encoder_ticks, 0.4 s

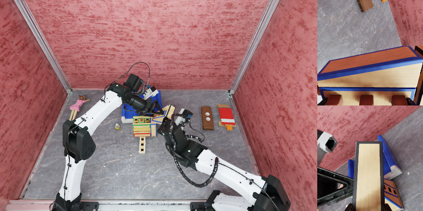R joints 47 69 50 -8 36 59, 319 -105 245, 92 13 -36, -14 -76 -63, 31. L joints -30 126 125 -62 48 -16, 379 -56 217, -10 -79 -61, -39 -53 75, 77. Camera -126 -62 893, 64 0 -77, 0 -100 0
2586,2830,2613,1960,2457,2721,31,1711,3482,3471,1347,2591,1865,77

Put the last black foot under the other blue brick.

2603,2855,2574,1975,2430,2695,0,1696,3463,3473,1359,2637,1868,37
